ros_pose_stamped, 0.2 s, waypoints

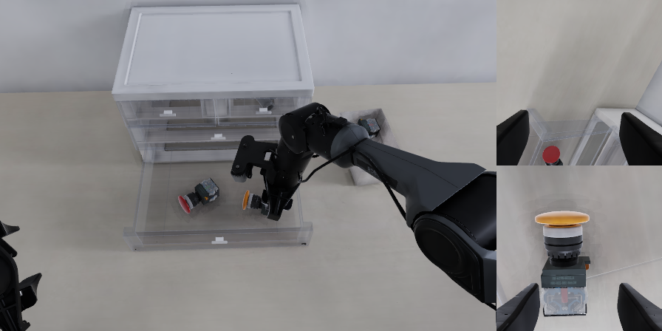R 374 -28 61, 6 14 -99, 96 -27 2, 55. L 208 348 190, 60 9 -79, 72 36 59, 66. Camera 12 32 697, 56 -1 -83, -2 -100 0
right_pose: {position: {x: 0.3737, y: -0.0285, z: 0.0605}, orientation: {x: -0.795, y: -0.602, z: -0.066, w: 0.037}}
right_gripper: {position: 0.0554}
left_pose: {position: {x: 0.2084, y: 0.3479, z: 0.1897}, orientation: {x: 0.523, y: 0.790, z: 0.214, w: 0.239}}
left_gripper: {position: 0.0664}

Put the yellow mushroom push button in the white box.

right_pose: {position: {x: 0.3680, y: -0.0254, z: 0.0506}, orientation: {x: -0.793, y: -0.605, z: -0.047, w: 0.041}}
right_gripper: {position: 0.0564}
left_pose: {position: {x: 0.2083, y: 0.3479, z: 0.1896}, orientation: {x: 0.523, y: 0.790, z: 0.214, w: 0.239}}
left_gripper: {position: 0.0669}
